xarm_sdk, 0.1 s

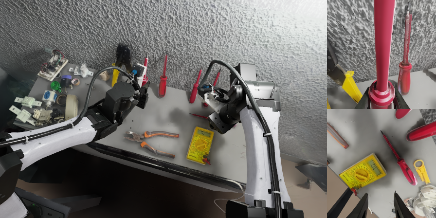R 454 -175 124, 2 14 -99, 84 -53 -6, 36. L 521 105 120, 90 -10 -43, -13 -99 -4, 30. Camera 216 -70 750, 34 11 -93, 31 -95 0
right.set_servo_cartesian([453.9, -175.0, 124.3, -176.7, -7.5, 57.2])
right.set_gripper_position(334)
left.set_servo_cartesian([521.5, 104.9, 119.9, -174.8, -64.7, -12.4])
left.set_gripper_position(274)

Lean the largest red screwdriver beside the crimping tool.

right.set_servo_cartesian([475.4, -194.1, 109.0, -184.1, -1.8, 70.9])
right.set_gripper_position(329)
left.set_servo_cartesian([537.5, 108.7, 109.3, -179.5, -61.9, -0.6])
left.set_gripper_position(0)
